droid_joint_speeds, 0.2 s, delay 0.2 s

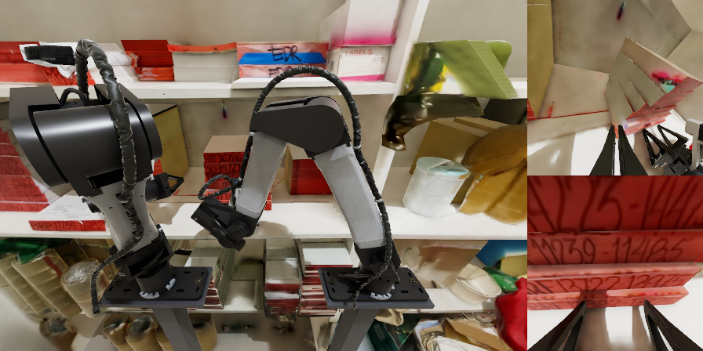R joints 74 121 47 19 69 52, 252 72 29, 96 -6 -29, -6 -100 2, 74. L joints 44 64 10 19 68 8, 257 263 124, 87 -45 -22, -33 -84 43, 6. Camera -249 2 430, 87 0 -49, 1 -100 0

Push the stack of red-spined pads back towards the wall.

[0.00, 0.02, 0.01, 0.03, -0.01, -0.06, 0.20, 0.00, 0.00, 0.00, 0.00, 0.00, 0.00, 0.92]
